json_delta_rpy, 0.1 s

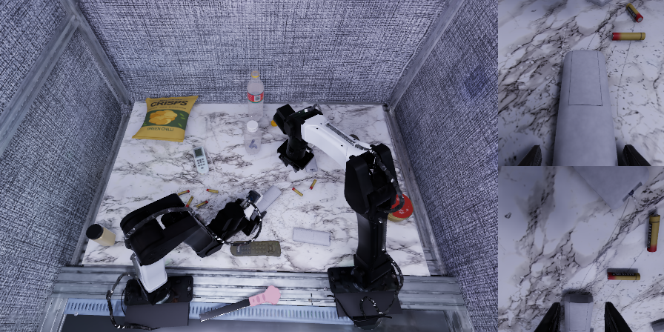R 360 -133 92, 1 0 -100, -71 -71 -1, 34. L 241 0 13, 58 -62 -53, -73 -68 0, 59. Camera -100 20 882, 51 0 -86, -5 -100 -3

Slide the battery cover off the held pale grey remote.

{"right": {"grip": 0.36}, "left": {"rotation": {"roll": 0.1, "pitch": 0.2, "yaw": 0.1}, "grip": 0.65}}
